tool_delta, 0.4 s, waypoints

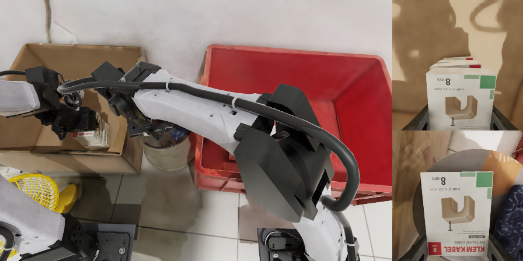R -114 518 256, -5 97 25, 97 -1 23, 65. L -355 608 303, -2 97 25, 100 0 9, 65. Camera 730, 0 90 43, 100 0 0

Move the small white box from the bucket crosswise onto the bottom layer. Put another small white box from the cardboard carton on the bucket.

R522521412500500500488 L519507441500499499488
